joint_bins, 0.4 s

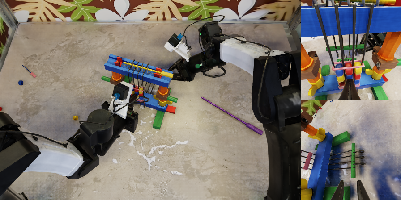R joints 13 137 102 -37 -55 -34, 452 -54 48, -4 83 -56, 82 -30 -50, 20. L joints -44 100 24 62 -17 -3, 331 53 105, 86 -45 -24, -46 -89 0, 0. Camera -6 -5 720, 48 1 -88, 1 -100 -1

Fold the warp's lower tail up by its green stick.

130 131 127 136 129 132 57 128 128 128 128 128 128 0
